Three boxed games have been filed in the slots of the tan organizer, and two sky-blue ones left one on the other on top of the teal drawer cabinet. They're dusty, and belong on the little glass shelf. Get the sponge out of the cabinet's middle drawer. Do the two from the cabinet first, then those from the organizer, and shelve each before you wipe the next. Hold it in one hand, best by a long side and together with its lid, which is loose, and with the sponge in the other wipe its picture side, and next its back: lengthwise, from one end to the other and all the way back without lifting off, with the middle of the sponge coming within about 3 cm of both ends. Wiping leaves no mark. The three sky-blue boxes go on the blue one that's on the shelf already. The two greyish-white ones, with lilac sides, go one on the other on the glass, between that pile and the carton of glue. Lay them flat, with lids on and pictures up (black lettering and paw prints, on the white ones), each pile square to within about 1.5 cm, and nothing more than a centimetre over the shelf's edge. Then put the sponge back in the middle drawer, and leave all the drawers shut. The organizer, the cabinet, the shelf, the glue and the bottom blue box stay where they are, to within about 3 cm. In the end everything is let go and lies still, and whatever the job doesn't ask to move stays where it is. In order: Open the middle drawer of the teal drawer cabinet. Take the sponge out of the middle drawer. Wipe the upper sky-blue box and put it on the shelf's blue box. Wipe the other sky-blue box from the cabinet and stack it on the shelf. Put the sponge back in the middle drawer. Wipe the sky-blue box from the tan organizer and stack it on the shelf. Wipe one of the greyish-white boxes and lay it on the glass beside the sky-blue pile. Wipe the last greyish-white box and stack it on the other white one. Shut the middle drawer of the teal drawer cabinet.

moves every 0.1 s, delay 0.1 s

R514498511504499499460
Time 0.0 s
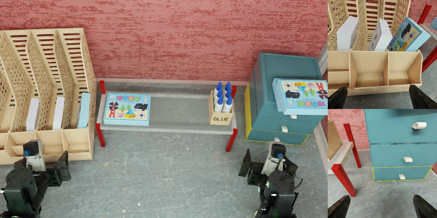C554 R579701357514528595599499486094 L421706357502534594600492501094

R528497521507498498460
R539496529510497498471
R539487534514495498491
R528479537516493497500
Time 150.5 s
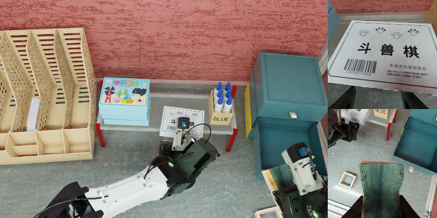C554 R570660313483583553595500531048 L515701366498557582600505498069

L503498522499503501500
L503499516499502502500
L503500509499503502500
L499478482501502501500
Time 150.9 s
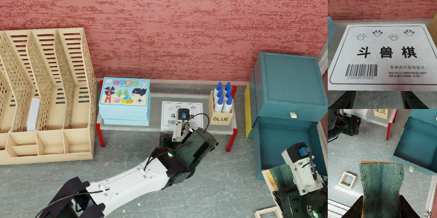C554 R570660313483583553595500531048 L515701372499557582600505498069

L495457460504500499500
L478449450505500501479
L468437449507500501479
L446441463509498502488
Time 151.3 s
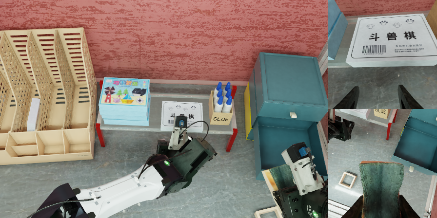C554 R570660313483583553595500531048 L511696361498558581600509496054

L428452475509496504500
L416472486507497506500
L415482494507498507500
L415490503508500508500
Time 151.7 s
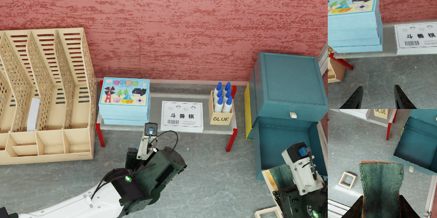C554 R570660313483583553595500531048 L487686352493554584599513500048

L418494508508502508500
L419497512508503508500
L421496514509504508500
L424494515510506507500
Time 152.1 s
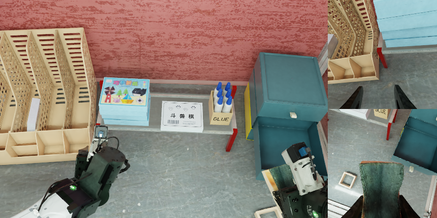C554 R570660313483583553595500531048 L454690353482551584597524507048

L426493516511507508500
L433496520510509507500
L441499524509510508500
L454491531510511506500
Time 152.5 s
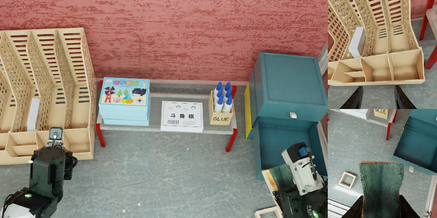C554 R570660313483583553595500531048 L423695356474548584595530512048

L462485538512511506500
L474485541512511504500
L480484544512510503500
L493478537512509503500
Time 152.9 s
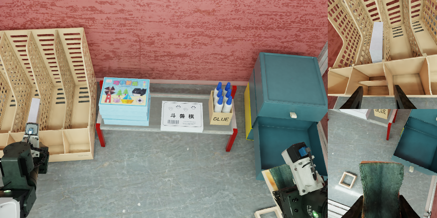C554 R570660313482583553595500531048 L407700363474546585594533511048

L502474526511508502500
L507473516510507502500
L506476513509505502500
L504478511508504502500
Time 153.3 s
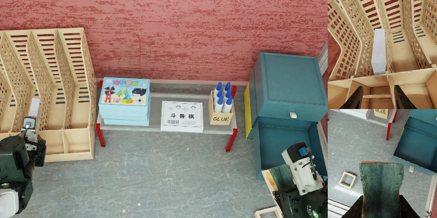C554 R570660313482583553595500531048 L405700368477543587594533508048

L504479511507503502500
L504480510507503502500
L504480510507503502500
L504480510507504502500
L504480510507504502500
L504481510506503501500
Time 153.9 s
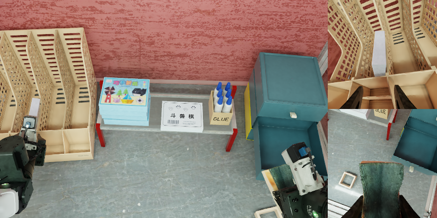C554 R570660313482583553595500531048 L405699369477542588594533508048

L504481510506503501500
L503481509506503501500
L503481509506503502500
L504482509506503501500
L504482509506503501500
L504482509506503501500
L503482509506503501500
L504482509506503502500
L503483508506503501500
L503485507505502501500
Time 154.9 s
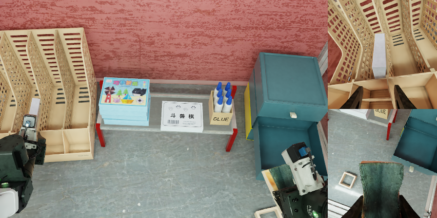C554 R570660313482583553595500531048 L405698369478541588594533508048

L503485507505502501500
L502486507505502501500
L502486507505502501500
L503485507505502501500
L502486518507504502500
R500500499500501501500 L501486530510506503500
L500491536510506503500
L498495534509505502500
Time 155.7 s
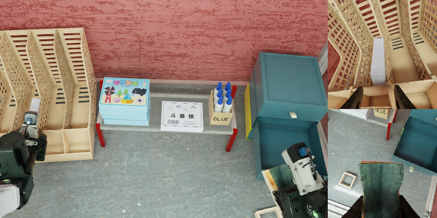C554 R570660313482583553595500531048 L405698374480539590594534507048

L498494529508504502500
L498492527507503502500
L499489520507503502500
L500490512505502502500
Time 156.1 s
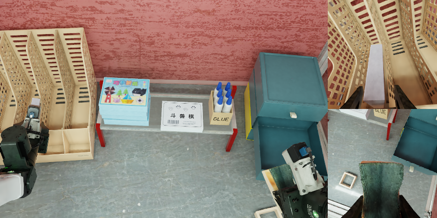C554 R570660313482583553595501531048 L405701381481536591594534506048

L500490507504502501460
L500491506504502501460
L501491506504502501471
L504493505503503501477
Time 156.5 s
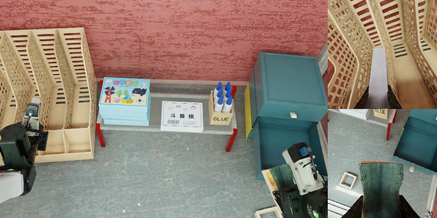C554 R570660313482583553595501530048 L404700382481534592594535507024

L504492505503502501477
L503492505503502501477
L504472505505502501490
L504451505506502501490
L505434503506502501490
L506419502507502501490
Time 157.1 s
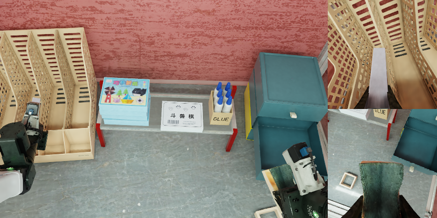C554 R570660312482583553595501530048 L404698383481536591594535506023

L507414499507501501490
L509421494505501501490
L511446477500500500490
L514466462497500499490
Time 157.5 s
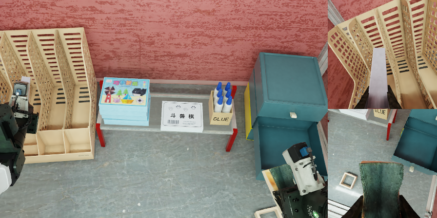C554 R570660312482583553595501530048 L404674383481529594593535508023

L518481444497500499490
L521489432
L530493429502504505490
L536489434507508510490
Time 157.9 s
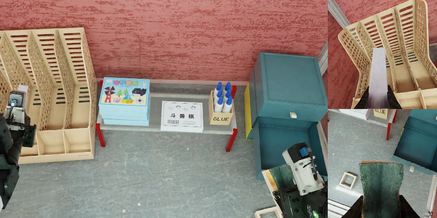C554 R569660312482583553595501530048 L410667365482532593593535506023

L548489441512514517490
L555490446515517522490
L560491452518520526490
L561488457521520527490
